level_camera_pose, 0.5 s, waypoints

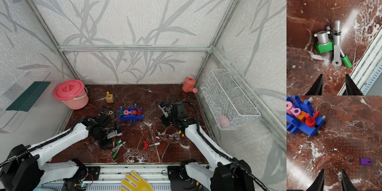R 132 670 361, -39 74 55, 82 0 58, 28. L -208 732 194, 29 94 -16, 50 -29 -82, 33. Camera 797, 0 77 64, 100 0 0
R533668340461574555582500558028 L448683299529594484550471418033

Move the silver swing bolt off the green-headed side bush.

R533667340461574555581500558027 L448684297530594481548468419033
